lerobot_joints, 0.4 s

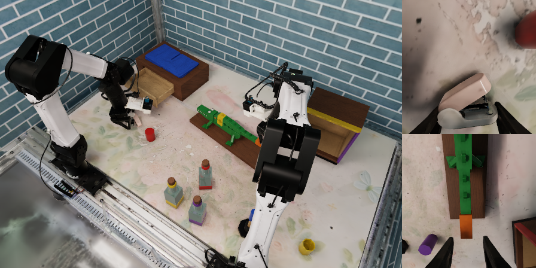R joints 16 118 104 -71 -9 -64, 390 -163 122, 2 17 -99, 99 -16 0, 39. L joints 11 92 45 -40 9 69, 257 322 20, 9 -15 -99, -86 -52 0, 66. Camera -164 -296 817, 51 35 -78, 57 -82 0
{"right_j1.pos": 16.4, "right_j2.pos": 118.2, "right_j3.pos": 103.5, "right_j4.pos": -71.2, "right_j5.pos": -8.9, "right_j6.pos": -64.4, "right_grip.pos": 42, "left_j1.pos": 10.6, "left_j2.pos": 92.3, "left_j3.pos": 45.4, "left_j4.pos": -39.6, "left_j5.pos": 9.4, "left_j6.pos": 68.6, "left_grip.pos": 70}

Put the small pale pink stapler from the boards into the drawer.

{"right_j1.pos": 16.4, "right_j2.pos": 118.2, "right_j3.pos": 103.5, "right_j4.pos": -71.2, "right_j5.pos": -8.9, "right_j6.pos": -64.4, "right_grip.pos": 42, "left_j1.pos": 10.6, "left_j2.pos": 86.8, "left_j3.pos": 51.0, "left_j4.pos": -53.8, "left_j5.pos": 9.0, "left_j6.pos": 66.1, "left_grip.pos": 59}
